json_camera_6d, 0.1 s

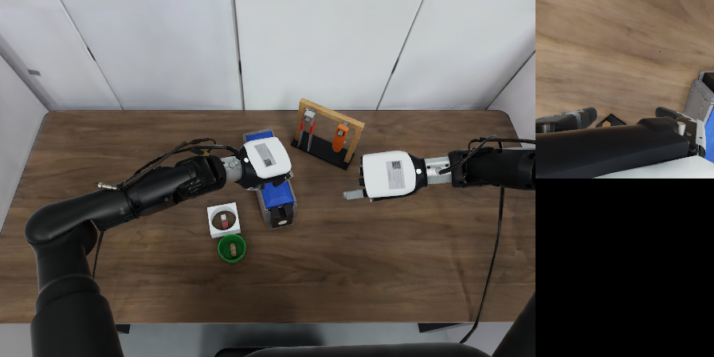R 214 26 766, -5 31 95, -97 23 -13, 65, tips -50 115 172, -46 197 168, -39 123 101, -55 122 97, -76 121 92. L 2 14 799, -2 44 90, 96 -24 13, 18, tips 28 138 174, 26 172 173, 27 120 107, 46 120 106, 66 124 106. Camera 828, 0 -47 -88
{"right": {"position": [0.214, 0.026, 0.766], "rotation": [0.256, 0.921, -0.293, -0.965, 0.229, -0.125], "gripper": 0.065, "thumb": [-0.050, 0.115, 0.172], "index": [-0.046, 0.197, 0.168], "middle": [-0.039, 0.123, 0.101], "ring": [-0.055, 0.122, 0.097], "little": [-0.076, 0.121, 0.092]}, "left": {"position": [0.002, 0.014, 0.799], "rotation": [-0.272, -0.868, 0.415, 0.962, -0.237, 0.134], "gripper": 0.018, "thumb": [0.028, 0.138, 0.174], "index": [0.026, 0.172, 0.173], "middle": [0.027, 0.120, 0.107], "ring": [0.046, 0.120, 0.106], "little": [0.066, 0.124, 0.106]}}

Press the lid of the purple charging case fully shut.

{"right": {"position": [0.215, 0.026, 0.766], "rotation": [0.256, 0.921, -0.293, -0.966, 0.228, -0.124], "gripper": 0.073, "thumb": [-0.050, 0.116, 0.172], "index": [-0.046, 0.197, 0.168], "middle": [-0.039, 0.123, 0.101], "ring": [-0.055, 0.122, 0.097], "little": [-0.076, 0.121, 0.092]}, "left": {"position": [-0.022, -0.003, 0.801], "rotation": [-0.296, -0.872, 0.390, 0.955, -0.259, 0.146], "gripper": 0.012, "thumb": [0.028, 0.138, 0.174], "index": [0.026, 0.172, 0.173], "middle": [0.027, 0.120, 0.107], "ring": [0.046, 0.120, 0.106], "little": [0.066, 0.124, 0.106]}}
